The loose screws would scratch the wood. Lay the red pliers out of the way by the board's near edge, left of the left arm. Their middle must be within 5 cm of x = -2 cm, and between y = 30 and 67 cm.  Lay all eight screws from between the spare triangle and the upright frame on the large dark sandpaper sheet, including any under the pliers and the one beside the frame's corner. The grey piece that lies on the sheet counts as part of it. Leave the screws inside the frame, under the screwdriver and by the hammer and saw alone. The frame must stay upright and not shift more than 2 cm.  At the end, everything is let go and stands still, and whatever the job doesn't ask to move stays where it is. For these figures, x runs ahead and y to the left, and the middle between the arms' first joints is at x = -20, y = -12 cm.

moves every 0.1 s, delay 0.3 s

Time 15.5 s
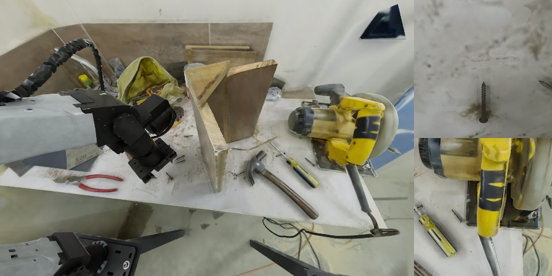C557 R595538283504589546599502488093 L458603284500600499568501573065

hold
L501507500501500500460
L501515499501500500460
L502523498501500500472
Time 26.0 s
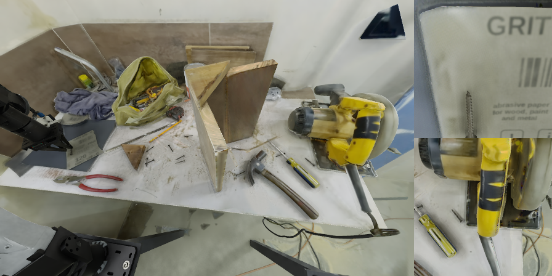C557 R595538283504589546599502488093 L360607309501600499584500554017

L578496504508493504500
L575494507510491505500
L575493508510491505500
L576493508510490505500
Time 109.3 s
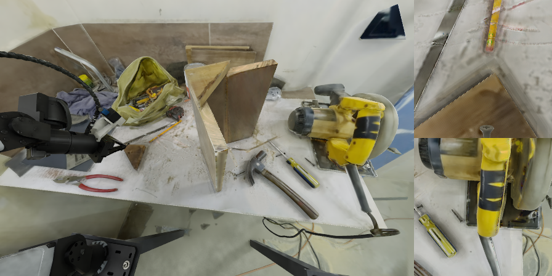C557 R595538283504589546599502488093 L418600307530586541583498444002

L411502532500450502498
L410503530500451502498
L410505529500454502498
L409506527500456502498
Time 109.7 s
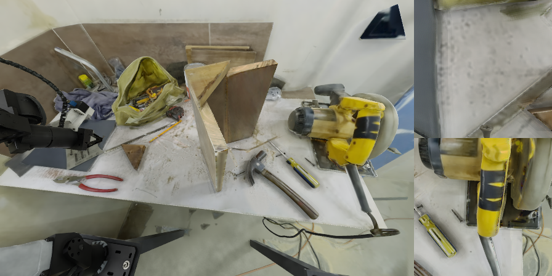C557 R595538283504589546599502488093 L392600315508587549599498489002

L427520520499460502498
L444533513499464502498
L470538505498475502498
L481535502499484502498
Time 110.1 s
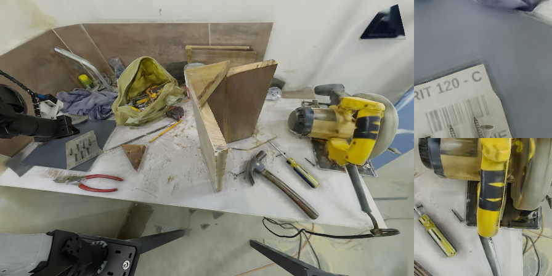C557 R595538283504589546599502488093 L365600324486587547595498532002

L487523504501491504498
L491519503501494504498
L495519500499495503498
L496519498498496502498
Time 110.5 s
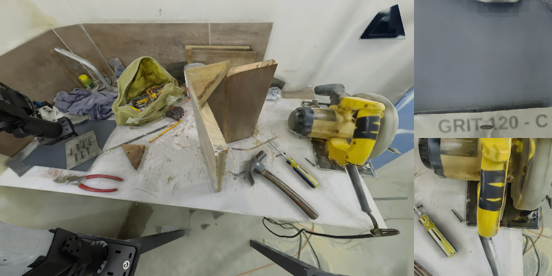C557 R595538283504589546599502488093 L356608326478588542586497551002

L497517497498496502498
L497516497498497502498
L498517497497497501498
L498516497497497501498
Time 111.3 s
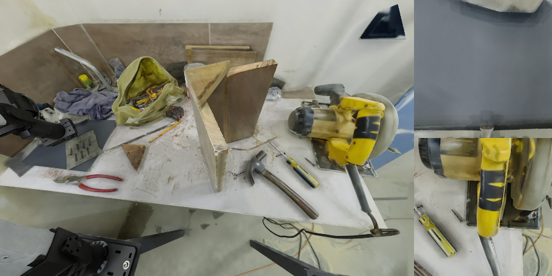C557 R595538283504589546599502488093 L354611326474587542584498554002

hold
hold
L502500501
hold
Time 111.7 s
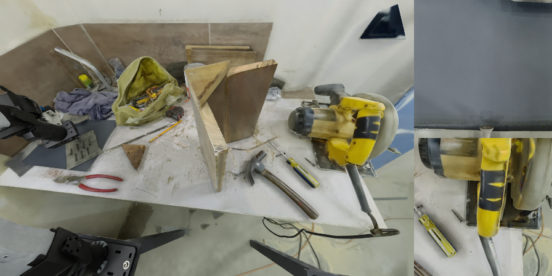C557 R595538283504589546599502488093 L354613325473587540583500556002

L501499501500501500540
L501498501500501500540
L500495501500501500540
L500492501500501500540
L500482501500501500540
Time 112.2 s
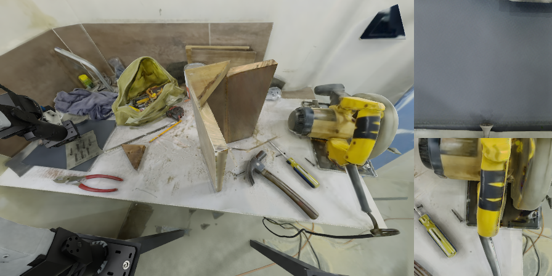C557 R595538283504589546599502488093 L354613326473587540583500556028

L500471500500500500526
L505449494499500499510
L510430487497501497500
L519418473494500495500
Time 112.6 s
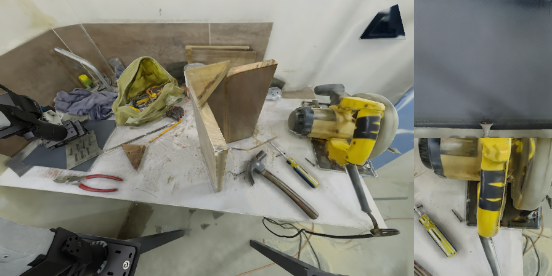C557 R595538283504589546599502488093 L354613325473588540583500556086

L527418462490500493500
L531440456485500489500
L531459456480500486500
L526477462480500486500
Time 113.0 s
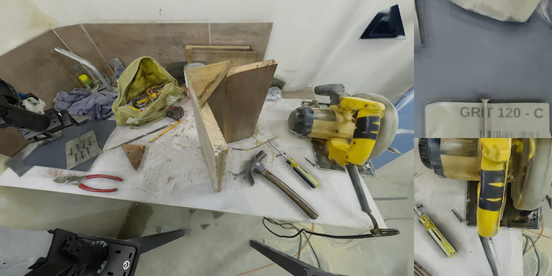C557 R595538283504589546599502488093 L355595324474589538583500556092

L523486467481500487500
L518497474485500489500
L514502480488500492500
L511501485493500495500
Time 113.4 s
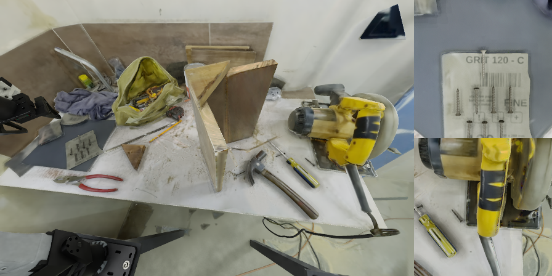C557 R595538283504589546599502488093 L361579316481594528583500556092

L507498490496500497500
L505496493
L504496494
L503496496
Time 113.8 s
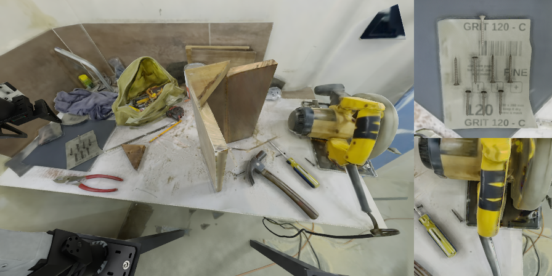C557 R595538283504589546599502488093 L364580312488598519583500556092

L502496498
L501496499
L500497500
L500497500
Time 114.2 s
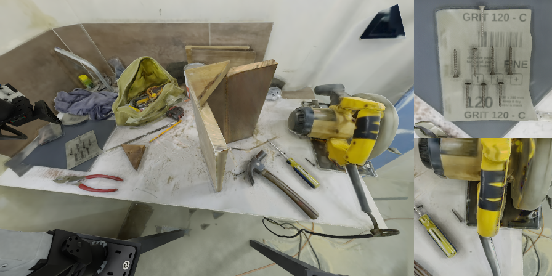C557 R595538283504589546599502488093 L365580310490598516583500556092

L500497501
L500497501
L500497501
L500497501
L500497501
L500498501
L500498501
L500498500
L500498500
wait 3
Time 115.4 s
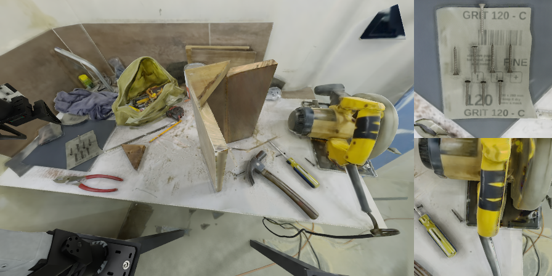C557 R595538283504589546599502488093 L365579310490598516583499556092

hold
hold
hold
hold
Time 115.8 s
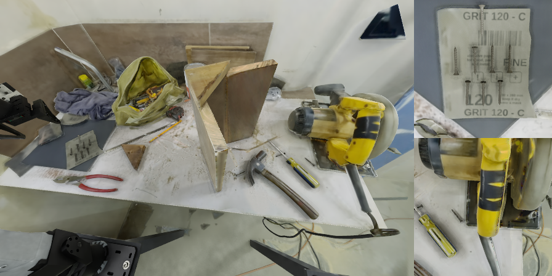C557 R595538283504589546599502488093 L365579310489598517583499556092

hold
hold
hold
hold
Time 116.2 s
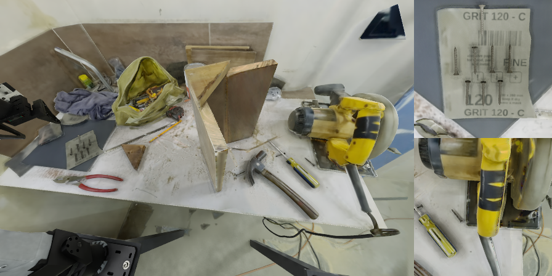C557 R595538283504589546599502488093 L365579310489598517583499556092

hold
hold
hold
hold
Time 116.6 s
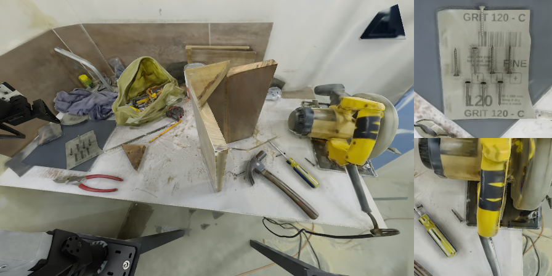C557 R595538283504589546599502488093 L365579310489598517583499556092

done
